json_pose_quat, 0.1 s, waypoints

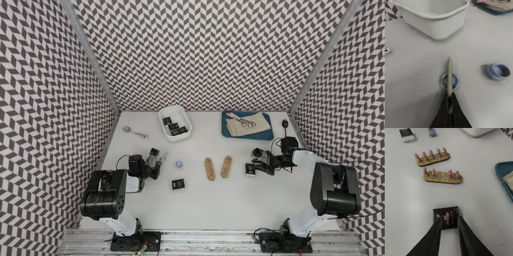R 324 -232 62, 23 67 -70, 96 -27 5, 30. L 350 254 15, 72 -38 -58, -47 -88 1, 8. Camera -105 64 884, 63 1 -78, 1 -100 -1
{"right": {"position": [0.324, -0.232, 0.062], "rotation": [0.211, -0.731, -0.564, -0.321], "gripper": 0.030}, "left": {"position": [0.350, 0.254, 0.015], "rotation": [0.113, 0.864, -0.213, 0.443], "gripper": 0.008}}

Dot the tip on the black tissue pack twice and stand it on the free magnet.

{"right": {"position": [0.322, -0.233, 0.046], "rotation": [0.219, -0.736, -0.559, -0.313], "gripper": 0.029}, "left": {"rotation": [0.110, 0.861, -0.214, 0.447], "gripper": 0.000}}
